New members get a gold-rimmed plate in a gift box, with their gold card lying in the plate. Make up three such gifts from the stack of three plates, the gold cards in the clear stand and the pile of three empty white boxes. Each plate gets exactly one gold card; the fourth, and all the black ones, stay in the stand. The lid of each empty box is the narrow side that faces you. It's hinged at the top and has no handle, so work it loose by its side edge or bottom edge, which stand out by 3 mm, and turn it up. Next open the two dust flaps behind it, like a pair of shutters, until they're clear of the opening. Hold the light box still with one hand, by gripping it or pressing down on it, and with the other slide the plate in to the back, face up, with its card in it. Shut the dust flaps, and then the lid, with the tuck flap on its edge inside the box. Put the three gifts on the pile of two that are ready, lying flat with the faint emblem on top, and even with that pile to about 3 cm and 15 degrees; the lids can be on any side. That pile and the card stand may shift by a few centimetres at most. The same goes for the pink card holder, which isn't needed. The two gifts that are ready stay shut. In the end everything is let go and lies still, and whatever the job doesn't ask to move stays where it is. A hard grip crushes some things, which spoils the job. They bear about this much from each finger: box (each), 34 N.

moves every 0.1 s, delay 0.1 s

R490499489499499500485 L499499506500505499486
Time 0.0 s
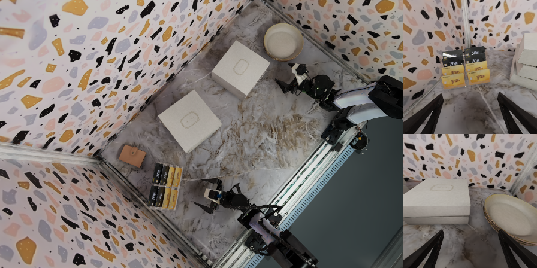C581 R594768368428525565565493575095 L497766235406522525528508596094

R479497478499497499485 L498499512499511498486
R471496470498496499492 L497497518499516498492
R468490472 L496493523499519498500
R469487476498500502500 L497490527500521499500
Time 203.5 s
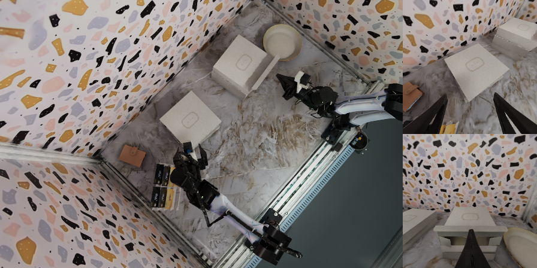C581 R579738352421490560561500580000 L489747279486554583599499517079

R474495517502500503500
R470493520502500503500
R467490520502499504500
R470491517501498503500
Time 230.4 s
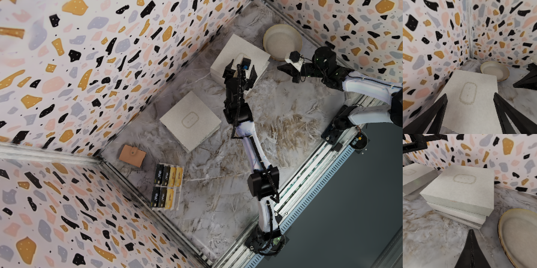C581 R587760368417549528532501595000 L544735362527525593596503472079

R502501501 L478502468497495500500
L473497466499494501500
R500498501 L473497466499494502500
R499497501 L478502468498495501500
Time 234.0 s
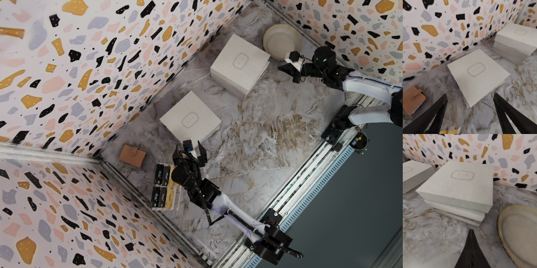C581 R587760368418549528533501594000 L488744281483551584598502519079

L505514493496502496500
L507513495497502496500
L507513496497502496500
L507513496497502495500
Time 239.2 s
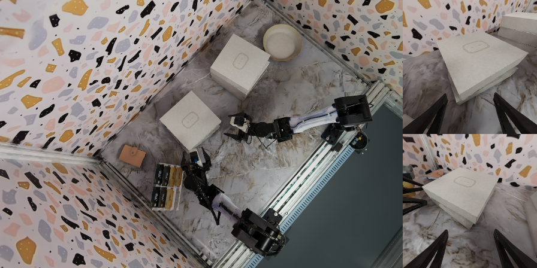C581 R528770305412540524526500597079 L492773278479540589597499524079

R489510501500504500500
R490509506500505500500
R491510509501505499500
R492512509501504499500
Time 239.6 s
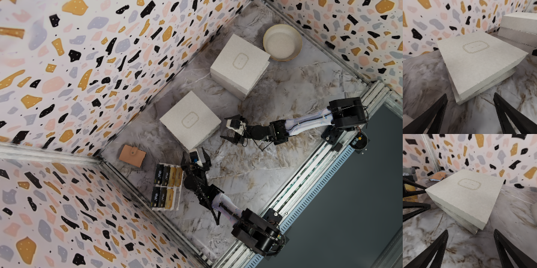C581 R524769303411539523526501597079 L492773278479540589597499524079

R493513510501504498500
R493513512501504498500
R492512513501504498500
R495512512501503497500
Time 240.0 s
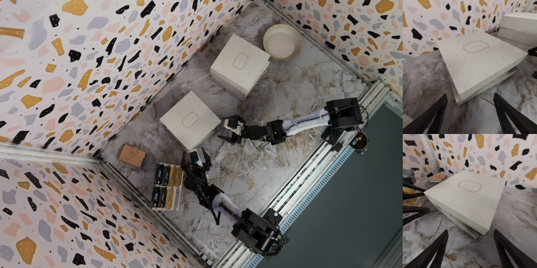C581 R522770304411538524527501596079 L492773278479540589597499524079

R498513509501503497500
R500514507501502497500
R501515506501502496500
R501515506501502496500
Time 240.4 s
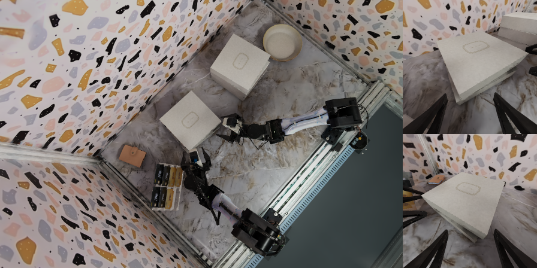C581 R521769305411538524527502596079 L492773278479540589597499524079

R501515506501503496500
R501514506501503497500
R501509506501502498500
R501503505
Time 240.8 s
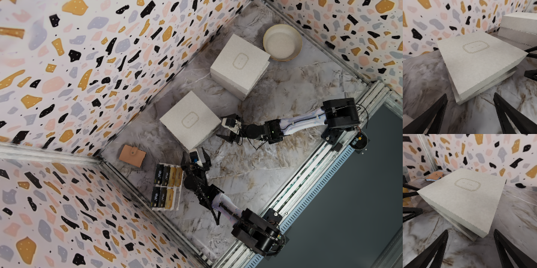C581 R521773305412540525528500596079 L492773278479540589597499524079

R501499504
hold
hold
hold
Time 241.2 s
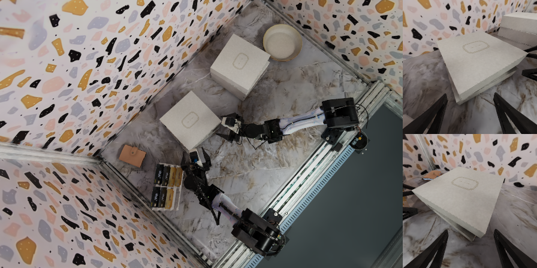C581 R521773307412540526529500596079 L492773278479540589597499524079

hold
R497501504 L498500505
R494502509500501500500 L496500510
R488502502 L502500514
R483502493 L511500517
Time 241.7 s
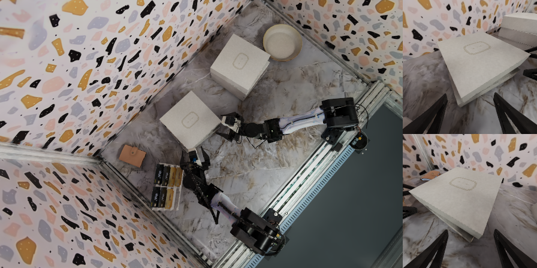C581 R520773309413540528531500595079 L491773280479540589597499523079

R486503483499495499500 L518499514501503498500
R492505479497492498500 L518497510502506497500
R497506481497492498500 L511497504503504498500
R498505482497493498500 L510497503502504498500
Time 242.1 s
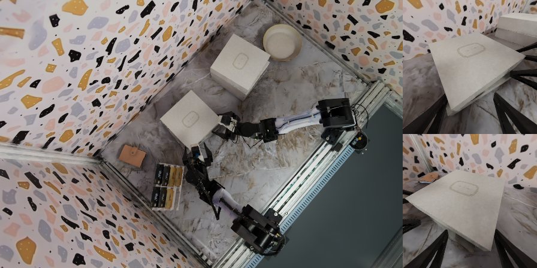C581 R517773308413540528531500595079 L494773284482540590598498521079

R497500482497493499500 L510492503502504499500
R497495483497493499500 L510488503502504499500
R503495481497488500500 L519489498502499499500
R509494479497483500500 L529489493502495499500
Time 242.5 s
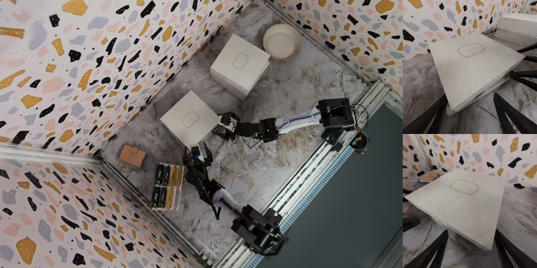C581 R517773308413541528530500595079 L495773283481541590598497522079

R515494478497479500500 L537490489502490499500
R517489476497476502500 L539490490502488500500
R514482474497475505500 L535489491503486501500
R513479473497474507500 L532489491503485502500
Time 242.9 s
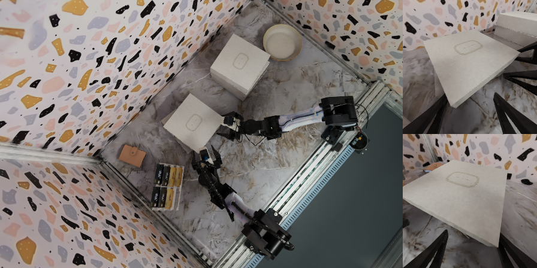C581 R523777308413546516518500598079 L506774279473543586594495532079

R507483474497479507500 L520493494503488502500
R502487474497483507500 L508497497504492503500
R502486486499490507500 L492497492503492504500
R505486499500495507500 L484497484502491505500
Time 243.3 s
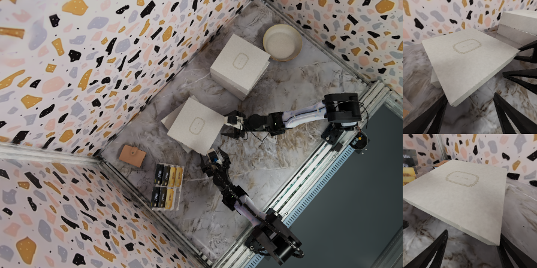C581 R526777307411545507508500600079 L510774277464543583591497542079

R508486507501497506500 L483497480501493504500
R510485511500497506500 L483497477501494504500
R512482509499503503500 L491483488501504503500
R514481502498508499500 L502468502501515504500
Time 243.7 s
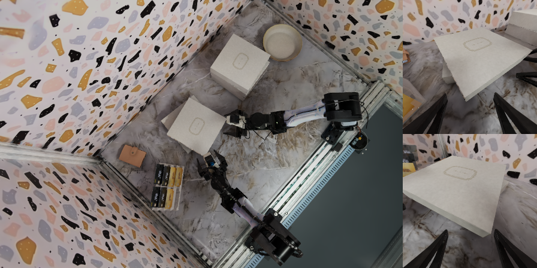C581 R529779310411546508509500600079 L505775272459544580588497547079

R516483495498512496500 L509458515501523504500
R520491494497516492500 L510454522501527504500
R521498495497517489500 L512466523499529501500
R520501499497519488500 L514478521497529499500
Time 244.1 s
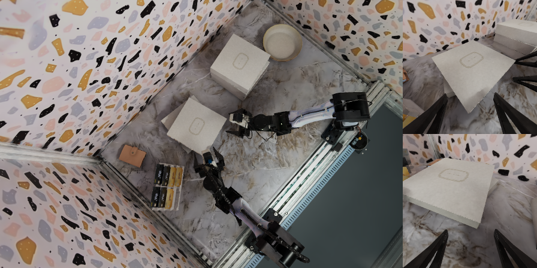C581 R533777309416551518521500598079 L504761279475540588596500527079

R509496505497516491500 L514487522496530498500
R499492509498513495500 L514495522495530497500
R497491507498508498500 L514498523495530497500
R500495502499504498500 L514496523496530497500
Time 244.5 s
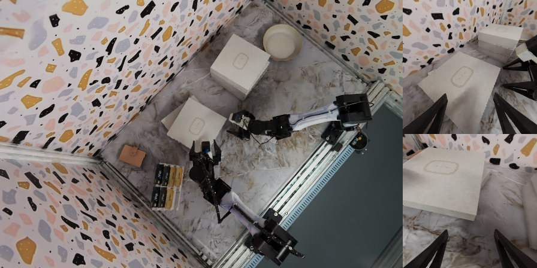C581 R534776311422556528533500594079 L504755288499542591600501500079

R503502500499502498500 L513498524497530497500
R503502500 L513501526497530497500
L513508523497527496500
L516511520497525496500
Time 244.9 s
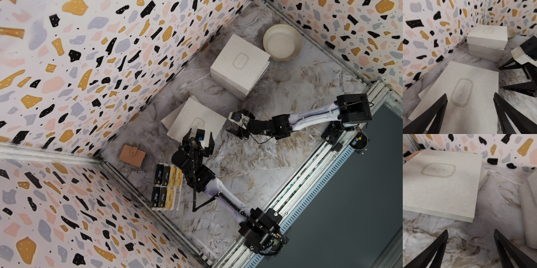C581 R534776311424558529535499594079 L500753299521544587597503476079

L519513515497522495500
L519510510498518495500
R500498499 L518510504498513495500
R500498499 L517510500499509495500
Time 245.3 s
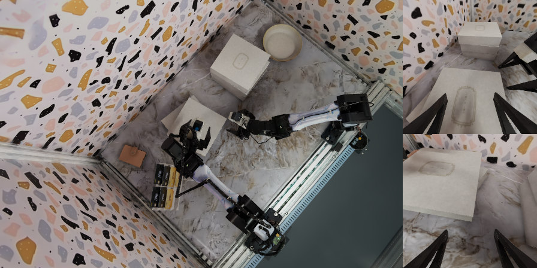C581 R535777311424559529535500594079 L501757304534546582592502460079

R499498498 L516510499499507495500
R499498499 L513509500500506496500
R499498499 L512509501500506496500
R499498500 L511508502501506496500
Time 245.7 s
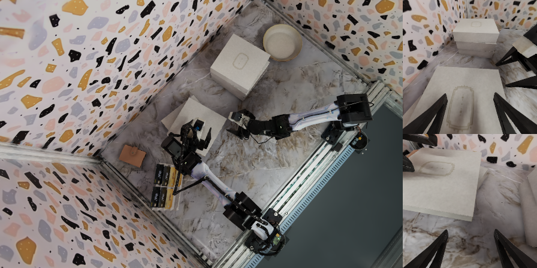C581 R535777311424559529535500594079 L502760304537547580591500458079

R499498499 L511506502501505496500
R499498500 L512503501501504496500
R499498500 L512500500501504497500
R500498500 L511499500501504497500
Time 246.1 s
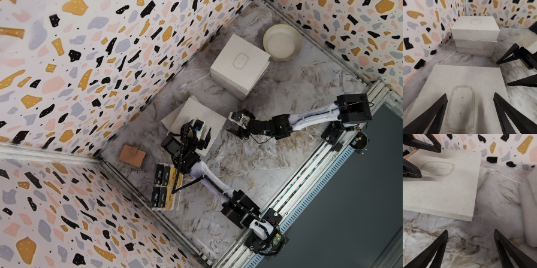C581 R535777311424558529535500594079 L502762305538547580590500457079

R500498499 L511499500501504497500
L511499500501504496500
L510500500501503497500
L507500499500502497500
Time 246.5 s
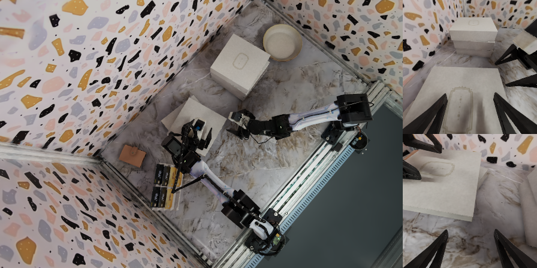C581 R535777311424558529535500594079 L504761305541546579589499454079

L504501499
L502502498
hold
hold
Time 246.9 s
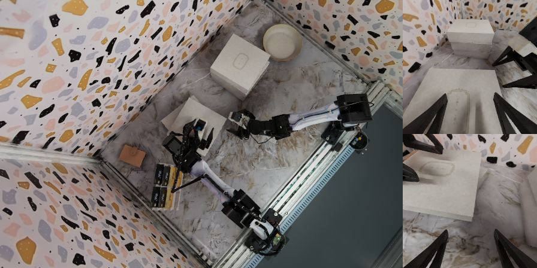C581 R535777311424558529535500594079 L505761305543545579588498453079

L499502499
hold
hold
hold
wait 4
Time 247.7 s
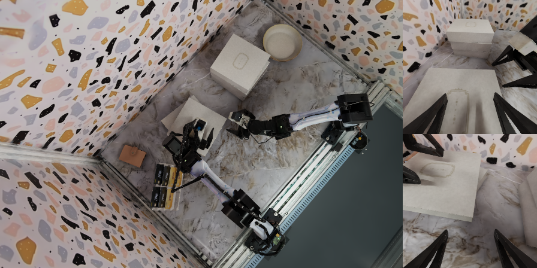C581 R534776311424558529535500593079 L505762305543545579588498453079

hold
R496503501500500499460 L499500500500500500460
R493505501500501499460 L500500500500500500460
R493505500500501500466 L500500500500500500460
R495507499500500499487 L500499500500500500476
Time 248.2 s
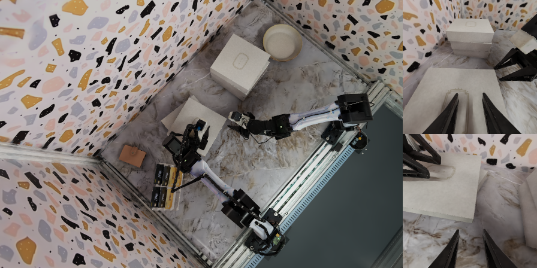C581 R533774311423557529536501593035 L505762305543545578588497453031

R499512500500500497493 L500506500500500501485
R499513500 L500512500
R499513500 L499512500
R497513501 L499514500
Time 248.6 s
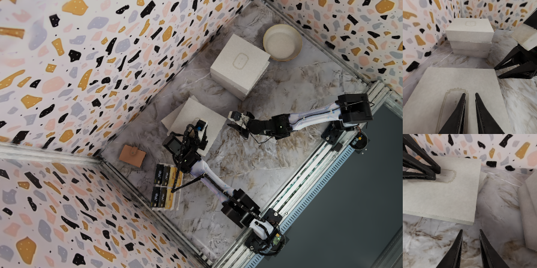C581 R533774311423557529536501593029 L505764304543545578588497453017

R496513501 L498513501
R496511502 L498512501
R498508502 L498509501
R498507503 L497509500
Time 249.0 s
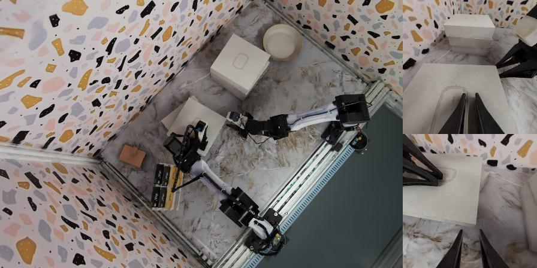C581 R532775311423557529536500593029 L505767304543545578588497453017

R498508503 L498511499
R498509504 L498514498
R498510505 L499516497
R499510505 L499517497
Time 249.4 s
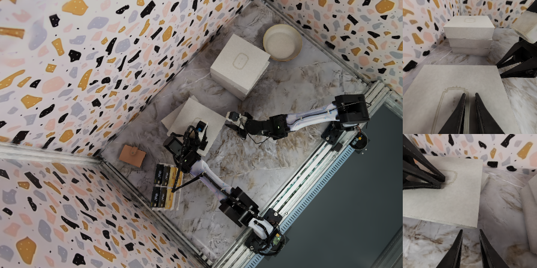C581 R531775311423556529536501593029 L505767305544543579588500452017

R499510504 L499517497497499499500
R500509503 L498516497497498499500
R500509503 L498516496496498499500
R500509503 L498516496496498499500
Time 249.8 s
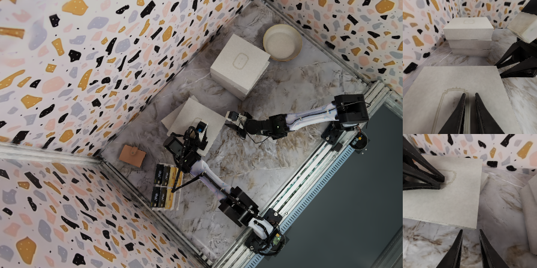C581 R531775311423557529536501593029 L506767305544542579587501451017

R500509503 L498516496495498499500
R500507503 L498516496495498499500
R500504502 L498516496495498499500
L499516496495498499500
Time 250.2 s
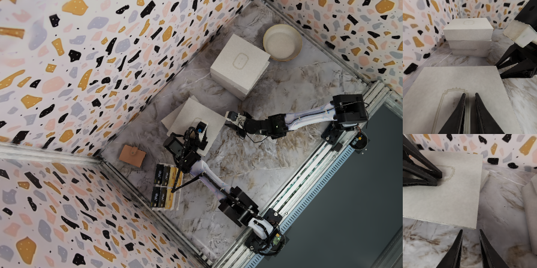C581 R531777312424559529536500593029 L506767305544541580587501451017

L499515496495498499500
L499515496494497499500
L499515496494497499500
L499515496493497499500
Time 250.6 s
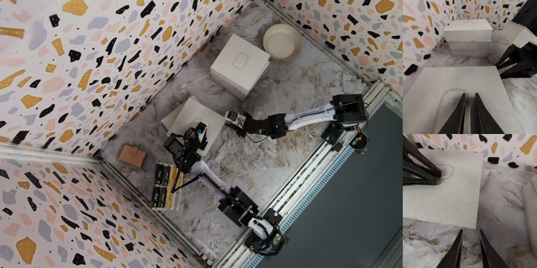C581 R531777312424559529535500594029 L506767305545540580587502450017

L499514496493497499500
L499514496493497499500
L499514496493497499500
L499514496493497499500
L499514496493497499500
L499514496493497499500
L499514496493497499500
R499500501500500501495 L499514496493497499500
R499499501500500501495 L499514496493497499500
